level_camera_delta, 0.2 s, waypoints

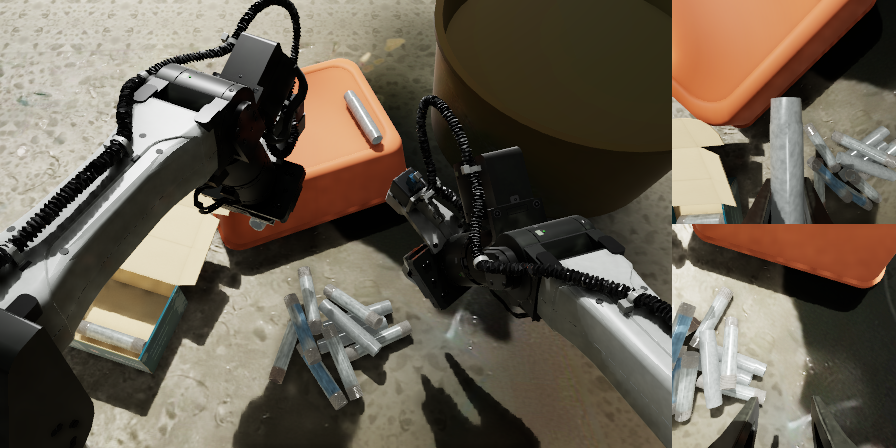R 115 595 301, -32 86 40, 77 -1 64, 38. L -75 552 357, 11 96 25, 93 -2 -36, 20. Camera 720, 1 86 51, 100 -1 0

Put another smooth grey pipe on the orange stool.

R484499459504492504501 L479492525502477505480
